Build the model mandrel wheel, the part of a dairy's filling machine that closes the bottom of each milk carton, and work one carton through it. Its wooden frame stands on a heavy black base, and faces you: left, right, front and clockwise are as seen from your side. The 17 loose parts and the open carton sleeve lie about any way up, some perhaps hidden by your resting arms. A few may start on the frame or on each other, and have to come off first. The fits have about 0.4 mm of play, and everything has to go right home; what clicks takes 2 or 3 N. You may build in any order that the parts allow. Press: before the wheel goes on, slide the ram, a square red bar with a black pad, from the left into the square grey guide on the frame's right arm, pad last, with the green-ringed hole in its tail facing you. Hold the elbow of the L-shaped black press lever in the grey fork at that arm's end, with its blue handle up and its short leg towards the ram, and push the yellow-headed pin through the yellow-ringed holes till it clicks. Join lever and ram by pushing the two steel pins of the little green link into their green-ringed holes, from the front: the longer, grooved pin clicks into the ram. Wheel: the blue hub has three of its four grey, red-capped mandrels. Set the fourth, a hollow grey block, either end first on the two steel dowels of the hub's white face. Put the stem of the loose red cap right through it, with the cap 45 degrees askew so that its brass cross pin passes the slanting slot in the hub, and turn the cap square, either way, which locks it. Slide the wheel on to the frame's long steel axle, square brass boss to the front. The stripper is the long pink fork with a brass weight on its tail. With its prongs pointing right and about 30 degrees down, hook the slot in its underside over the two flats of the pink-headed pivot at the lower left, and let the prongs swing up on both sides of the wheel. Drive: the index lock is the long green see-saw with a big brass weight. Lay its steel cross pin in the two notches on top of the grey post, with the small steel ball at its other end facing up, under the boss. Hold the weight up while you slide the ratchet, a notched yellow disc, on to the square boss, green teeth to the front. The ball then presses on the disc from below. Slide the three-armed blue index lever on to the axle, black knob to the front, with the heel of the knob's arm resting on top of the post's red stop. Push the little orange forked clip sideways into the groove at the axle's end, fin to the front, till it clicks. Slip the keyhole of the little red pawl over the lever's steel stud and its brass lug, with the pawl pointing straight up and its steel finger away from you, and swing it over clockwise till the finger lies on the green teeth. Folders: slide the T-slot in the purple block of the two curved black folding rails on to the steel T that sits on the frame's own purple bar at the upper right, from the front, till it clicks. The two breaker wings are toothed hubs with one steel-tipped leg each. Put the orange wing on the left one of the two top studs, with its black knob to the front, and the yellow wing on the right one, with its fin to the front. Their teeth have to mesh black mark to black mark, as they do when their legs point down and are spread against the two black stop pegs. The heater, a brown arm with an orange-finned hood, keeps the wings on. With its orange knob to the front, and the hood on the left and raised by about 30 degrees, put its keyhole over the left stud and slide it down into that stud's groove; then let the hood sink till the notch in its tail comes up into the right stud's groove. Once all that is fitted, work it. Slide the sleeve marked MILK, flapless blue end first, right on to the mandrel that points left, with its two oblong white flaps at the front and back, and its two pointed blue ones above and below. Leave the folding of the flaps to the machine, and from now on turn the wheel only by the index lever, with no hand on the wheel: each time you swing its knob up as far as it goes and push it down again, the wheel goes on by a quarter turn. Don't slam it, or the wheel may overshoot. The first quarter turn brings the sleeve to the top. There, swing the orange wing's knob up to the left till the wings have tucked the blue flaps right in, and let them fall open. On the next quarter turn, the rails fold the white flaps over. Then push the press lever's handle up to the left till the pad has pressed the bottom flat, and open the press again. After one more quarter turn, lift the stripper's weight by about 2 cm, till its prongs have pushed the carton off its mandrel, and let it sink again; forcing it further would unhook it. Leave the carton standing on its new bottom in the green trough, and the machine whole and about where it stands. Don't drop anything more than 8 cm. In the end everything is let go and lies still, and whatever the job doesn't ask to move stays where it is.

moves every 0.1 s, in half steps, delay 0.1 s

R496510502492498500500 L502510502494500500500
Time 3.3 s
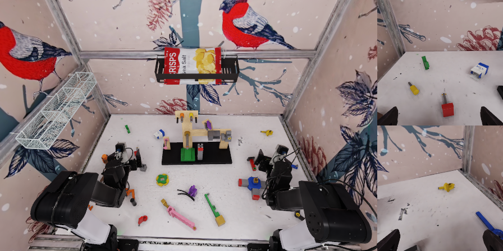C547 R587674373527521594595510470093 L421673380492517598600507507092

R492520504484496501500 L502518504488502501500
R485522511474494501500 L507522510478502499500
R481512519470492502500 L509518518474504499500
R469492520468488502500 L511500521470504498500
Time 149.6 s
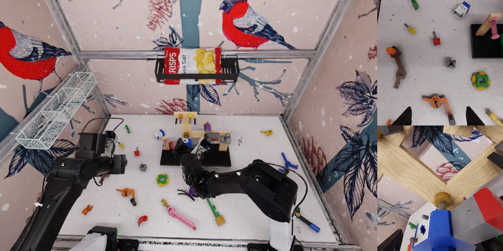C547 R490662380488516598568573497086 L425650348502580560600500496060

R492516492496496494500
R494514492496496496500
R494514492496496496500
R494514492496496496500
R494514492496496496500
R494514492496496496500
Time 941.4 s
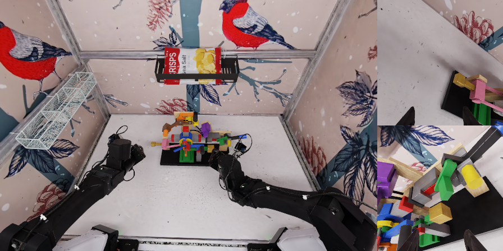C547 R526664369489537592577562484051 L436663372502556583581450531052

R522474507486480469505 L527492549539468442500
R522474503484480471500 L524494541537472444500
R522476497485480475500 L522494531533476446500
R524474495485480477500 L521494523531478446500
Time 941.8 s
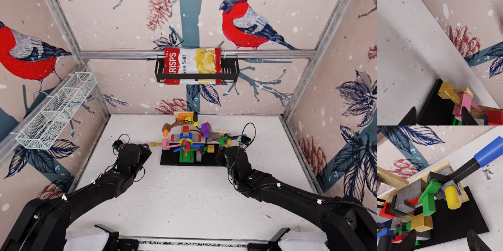C547 R534662370495546589586547481056 L442667378503544590561428533049

R524474491485480479500 L517492515529480448500
R523472489485478479500 L515492511527480450500
R525472483483476479500 L510492505526482453500
R531474476481476477500 L510492503524484455500
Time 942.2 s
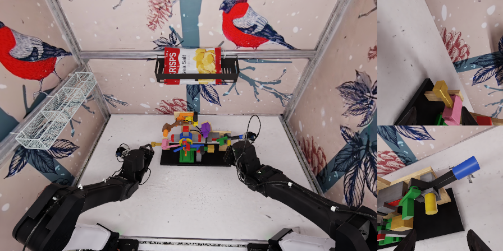C547 R543661369500555584592533479056 L445670379505535594541414530049

R538474464475474475500 L508492498524486455500
R546474452471472474500 L508492496524486455500
R554472431465468474500 L506492492522488455500
R559472411459466474500 L505492490522488457500
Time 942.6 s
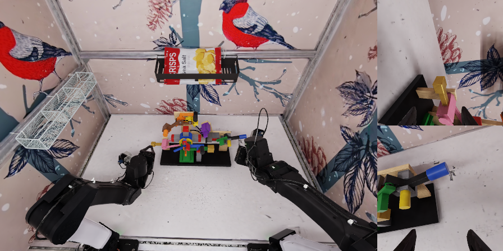C547 R554659364505565576597516480056 L448672379505527596522406525049

R557468395459464478500 L502494502518490463500
R552466383459464482500 L501498514514492469500
R531468402469470490500 L495498524509494480500
R512470425480474497500 L494496530507494488500
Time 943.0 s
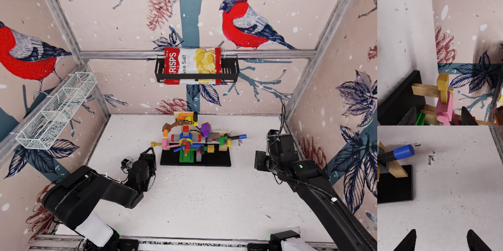C547 R568653350510576564599500485056 L449675379506522597506402521049

R490482456488478503500 L495488526508496492500
R481488479494482506500 L497486518508498494500
R478486495500484508500 L498490508506498496500
R476480503504488508500 L498492506504498496500
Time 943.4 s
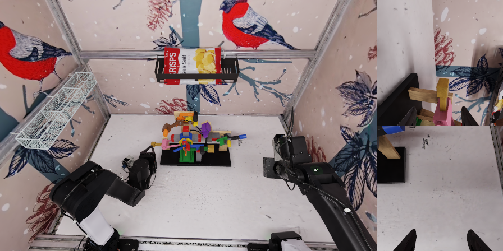C547 R571653342509582557599496490056 L449675381504520598503402519049

R478478507506488508500 L496494506
R476476507507490510500 L498494506
R478476509509490510500 L498496506
R476476509509490510500 L498496506
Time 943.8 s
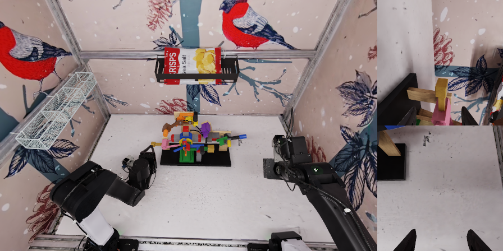C547 R571653341509583556599496491056 L449674381504519598502402519049

R476474509509490510500 L498496506
R476474509509490510500 L498496506
R476474509509490510500 L498494506
R478474509509490510500 L498496506
R477474511509490510500 L498496504
R480478509508492508500
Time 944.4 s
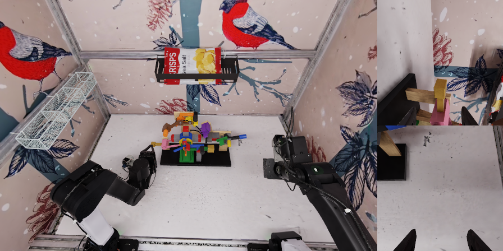C547 R571652341508582556600496491056 L449674382504519598502402519049

R482482507506492508500
R484484507506494506500
R484484507506494506500
R484484507506494506500
R484484507506494508500
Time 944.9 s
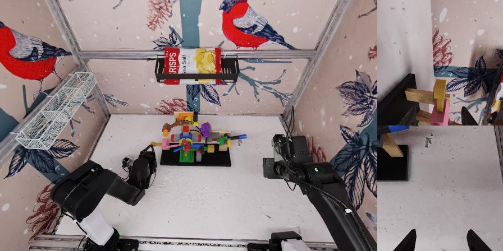C547 R571652342507582557600497492056 L449674382504519598501402518049

R484484507506494508500
R484484507506494508500
R484484507506494506500
R484484507506494506500
R484484507506494506500
R484484507506494508500
R484484507506494508500 L502500508
R486484507506494506500 L503502514502502500500
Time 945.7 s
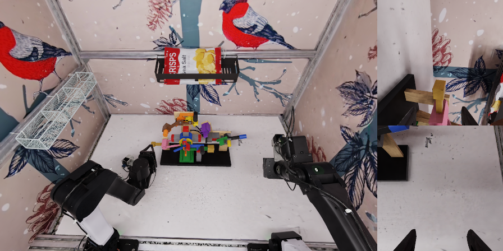C547 R571652342507582557600497492056 L448674382504518598501402518049

R488484507506496506500 L503504526
R490484507506496504500 L504506532
R490484507506496504500 L505502528
R490484507506496504500 L507498524502504502487
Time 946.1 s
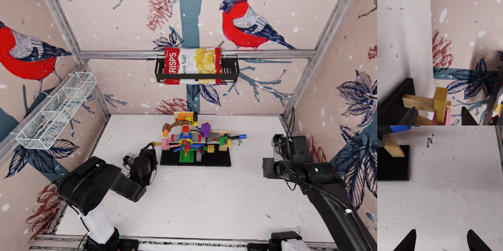C547 R570652342506582557600497492056 L448675387503518598500402518049

R490484507506496504500 L505500518500504502487
R490484507506496504500 L503504518500502502493
R490486507504496504500 L503506516
R492490506504496504500 L505508514498502504484
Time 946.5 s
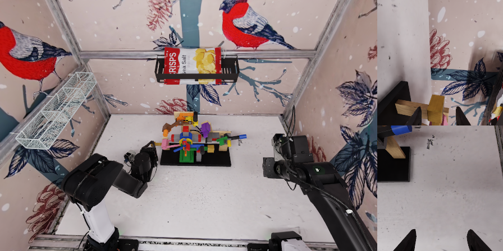C547 R570651342506582558600498493056 L449674390504517598500401517037

R492492506504496504500 L503504514500502504484
R492494504 L503502512500502504491
R492494504 L502504508
R492494504 L502502504
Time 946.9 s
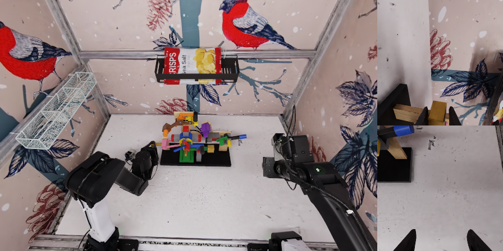C547 R570651342505581558600498493056 L449675392504517598499401517022

R494494504
R494494504
R494494504
R492494504
R492494504
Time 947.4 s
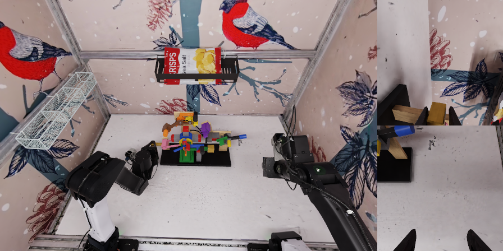C547 R570651342505581558600499493056 L449675393504517598500401517022

R494494504
R496494504
R496494504
R496494504
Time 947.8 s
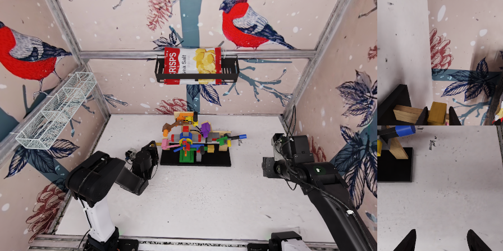C547 R569651342504581558600499494056 L449675393505517598501401517022

R498496504
R498496504
R500498504
hold
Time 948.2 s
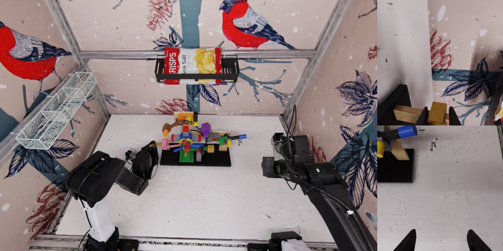C547 R569650342504581559600500494056 L449675393505517598502401517022

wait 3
L500500500498498506500
L500500500499498512500
L500496498499498522500
L500490496500498530500
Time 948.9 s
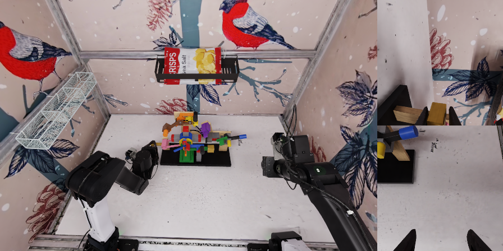C547 R569650343503580559600500495056 L449675393504517598504402517022

L500484496500498536500
L502476496502498540500
L504472496502498542500
L504466496504498542500
